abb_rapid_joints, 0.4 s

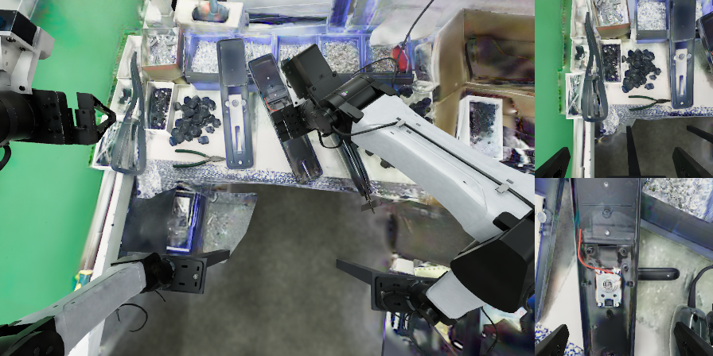R joints 40 116 97 -44 6 9, 391 -2 115, 41 22 -89, 49 -87 1, 95. L joints 13 75 97 -84 6 12, 271 352 307, 49 1 -87, -2 -100 -2, 95. Camera 106 28 639, 24 6 -97, 8 -100 -4
T_ROB_R: MoveAbsJ [40.5,116.0,97.0,-44.1,5.8,9.3], vmax, fine, tool0;
T_ROB_R: g_MoveTo 94.6;
T_ROB_L: MoveAbsJ [12.6,75.4,97.5,-83.6,5.7,12.2], vmax, fine, tool0;
T_ROB_L: g_MoveTo 94.6;

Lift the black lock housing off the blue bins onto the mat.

T_ROB_R: MoveAbsJ [41.5,118.6,99.6,-41.7,7.1,11.2], vmax, fine, tool0;
